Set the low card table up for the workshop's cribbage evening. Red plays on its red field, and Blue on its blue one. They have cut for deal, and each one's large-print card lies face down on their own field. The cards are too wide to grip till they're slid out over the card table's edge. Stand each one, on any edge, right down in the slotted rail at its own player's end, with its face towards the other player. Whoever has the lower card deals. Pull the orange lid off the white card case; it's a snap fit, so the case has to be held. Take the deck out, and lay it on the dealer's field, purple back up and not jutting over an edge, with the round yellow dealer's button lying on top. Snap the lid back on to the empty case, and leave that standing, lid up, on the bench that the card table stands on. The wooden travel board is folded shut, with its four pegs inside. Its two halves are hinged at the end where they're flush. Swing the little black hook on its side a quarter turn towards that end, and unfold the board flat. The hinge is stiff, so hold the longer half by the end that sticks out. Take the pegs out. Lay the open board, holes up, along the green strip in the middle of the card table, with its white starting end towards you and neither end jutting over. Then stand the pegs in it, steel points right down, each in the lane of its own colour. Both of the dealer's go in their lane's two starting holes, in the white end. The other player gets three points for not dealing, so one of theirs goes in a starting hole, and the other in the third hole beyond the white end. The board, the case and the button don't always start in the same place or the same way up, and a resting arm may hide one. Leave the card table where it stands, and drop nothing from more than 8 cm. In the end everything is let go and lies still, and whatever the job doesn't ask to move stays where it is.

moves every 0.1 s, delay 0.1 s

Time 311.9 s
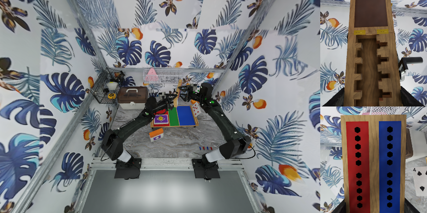C552 R538619384423518561519598496064 L534619364590486541484401502064

R501497502501501501460
R501497501
R501497501
R501497501
R501498501
R500498501
R501498501
R501498501
R501498501
R500498501
R501498501
R501498501
R501498501
R500498500
R500498500
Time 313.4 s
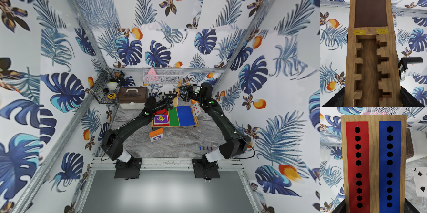C552 R538619385423517561519598496064 L533619364590486541484401502064

R500498500
R501498500
R501498500
R500498500
R500498499
R500498500
R501498500
R500498500
R500498499
R500498499
R500498500
R500498499 L501501500499500500527
R500498499 L501500500499500500527
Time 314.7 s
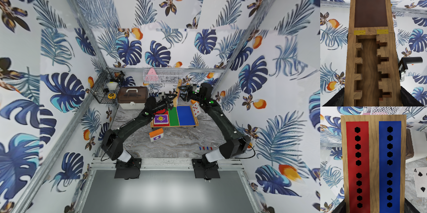C552 R538619385423517562518598495064 L533619364590486541483401503067

L501501500500500501523
R498505496500497497490 L500503501
R498508495500496496490 L500503501
R498508495500496496490 L500503501
